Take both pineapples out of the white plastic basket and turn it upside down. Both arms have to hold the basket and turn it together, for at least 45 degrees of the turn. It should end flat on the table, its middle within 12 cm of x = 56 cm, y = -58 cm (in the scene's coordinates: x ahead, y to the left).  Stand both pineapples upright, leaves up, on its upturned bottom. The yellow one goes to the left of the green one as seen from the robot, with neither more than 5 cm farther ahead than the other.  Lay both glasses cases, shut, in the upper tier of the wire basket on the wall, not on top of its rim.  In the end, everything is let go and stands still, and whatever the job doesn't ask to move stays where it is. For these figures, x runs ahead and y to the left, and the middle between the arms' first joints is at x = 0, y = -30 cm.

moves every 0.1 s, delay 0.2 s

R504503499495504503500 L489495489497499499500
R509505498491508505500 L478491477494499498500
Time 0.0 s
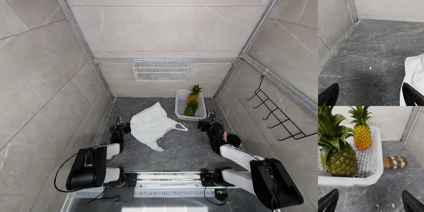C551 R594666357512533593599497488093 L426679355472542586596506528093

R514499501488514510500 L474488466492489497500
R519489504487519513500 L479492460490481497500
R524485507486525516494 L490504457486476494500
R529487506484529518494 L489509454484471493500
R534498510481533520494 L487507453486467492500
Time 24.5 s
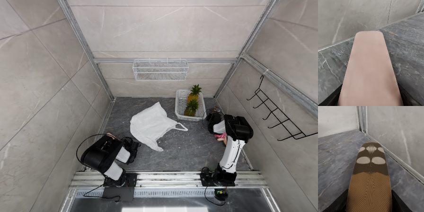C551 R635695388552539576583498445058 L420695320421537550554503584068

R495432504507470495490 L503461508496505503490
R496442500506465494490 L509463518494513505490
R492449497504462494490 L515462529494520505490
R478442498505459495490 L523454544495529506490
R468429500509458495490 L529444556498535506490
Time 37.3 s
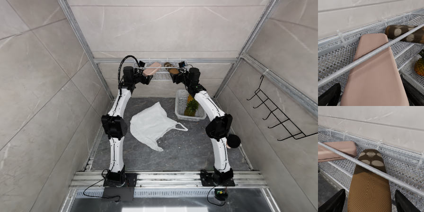C551 R533603426450504587586487550075 L481606426556514582581514443090

R525510513495514505500 L468493518500476492500
R522510512495514503500 L472495516501476494500
R519512510495514502500 L478497513501478496500
R517513509495514501500 L483497511501480497500
R515515511494517502500 L489499509501482497500
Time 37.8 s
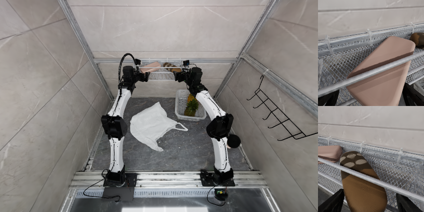C551 R541601429461501592592495539077 L472604431536512593593505464092

R514518513493519502500 L491500508501482496500
R510519514494521503500 L492501508502482496500
R508521513494521504500 L492503509502482496500
R507521512496520503500 L493503509503484496500
R507520512497519503500 L494503510504485497500
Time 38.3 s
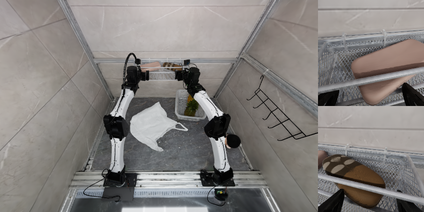C551 R544601433478499597597499522077 L470604432517512598599502483092

R506520511498515501500 L496504510505488498500
R505519510499513500500 L498506511505490498500
R506518508498509500500 L498506511504493499500
R506516507497506499500 L498509512503495499500
R505515501496504499500 L498510502503497499500
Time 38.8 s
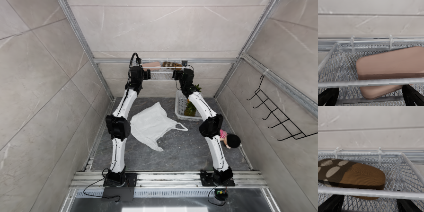C551 R543602435494494600600503506077 L470602432504508600600499497092

R504514494496503499500 L498509491504497499500
R504514483496503498500 L499509475502498500500
R505514473494503498500 L499500462
R504511466493502498500 L500498462
R503506463494502499500 L501491465504499499500
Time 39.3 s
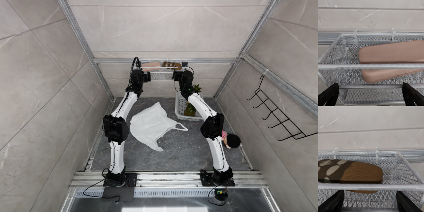C551 R544603433497492600600504503077 L470607427501509600600500499092

R502500464496502499500 L500486479506499499500
R503486465 L500486492506499499500
R505476474503501501500 L499490501505499499500
R506475483503501502500 L499497504503499499500
R507479491503501501500 L499499504
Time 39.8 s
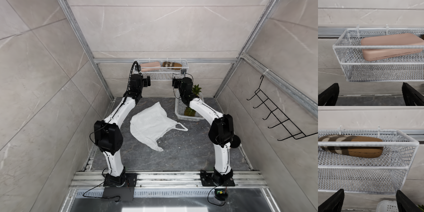C551 R543612421497501600600501503077 L470606415501509600600499499092

R506486493 L499499504
R506489494 L499500503
R506489494 L500501503
R505489494 L500503503
R504492495 L500506503
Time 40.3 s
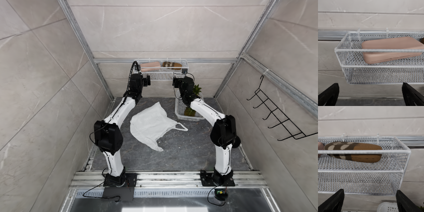C551 R543608419497498600600502503077 L470604415500507600600499500092

R502497497 L500506503
R501504500 L501507503
R500508502497501499500 L501507503
R499508502 L500507502
R499506502 L500506502
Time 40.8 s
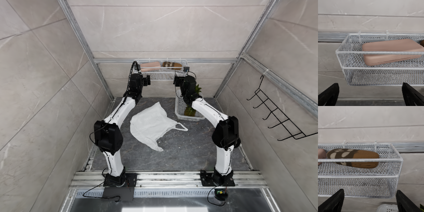C551 R544604417498497600600503502077 L470603415500505600600498500092

R499503502 L500504501
R499502502 L500503501
R499502502 L500502500
R499501502
R499502502
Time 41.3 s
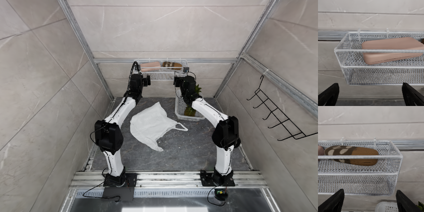C551 R545605417499499600600502501077 L470604416500506600600499500092

R499501502
R499501502
R499501502
R499501501
R499502502
R499502501
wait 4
R502500487500499500500 L503505487498500499496
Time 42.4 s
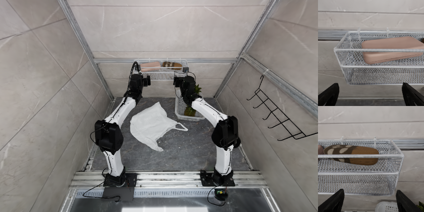C551 R545606418499499600600502501077 L470605416500507600600499500092

R503502475499499500500 L507509474496500498500
R517514459493497499510 L525518458490503496472
R530512446490496499510 L543511446488506492474
R542507438489495500511 L555506440486507490471
R548509438488495499506 L557512440484507490484
R550520440486494498505 L553523442481505492489
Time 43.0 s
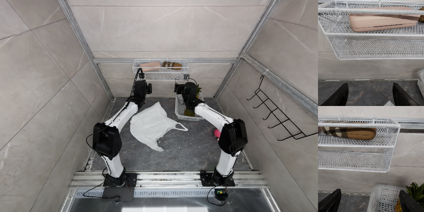C551 R549617407497511599600498503087 L479618405505523597600496496061

R546534441483493497500 L550533443478504493500
R539547444480491496500 L549536443477503495500
R533554447479490495500 L548534443477502495500
R525560454480489495500 L547530445479502496500
R518565460480489495500 L546527448480501497500
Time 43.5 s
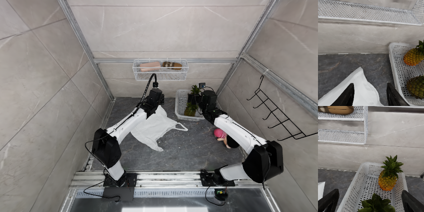C551 R570625385495528596600497506093 L505630383518546587598485487046

R511557469484490495500 L539517462485500497500
R508545475487492496500 L531513473489500498500
R504524482493494498500 L515507487494499500500
R501508487497495499500 L504500495497498500500
R499500490500496500500 L500494500
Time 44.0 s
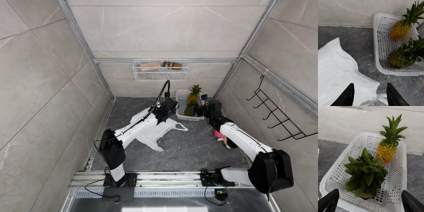C551 R578646374490549587599494514093 L523641365525563573597480485046

R499499491 L500490501
R501500491 L501490502
R501500491 L501490502
R501500493 L501491502
R500500496 L500497501
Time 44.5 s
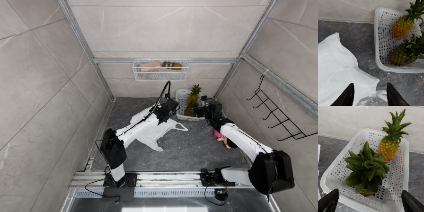C551 R578647373488550586598494517093 L523642364524565572597479487046

R500502498
R500504499
R500502499
hold
hold
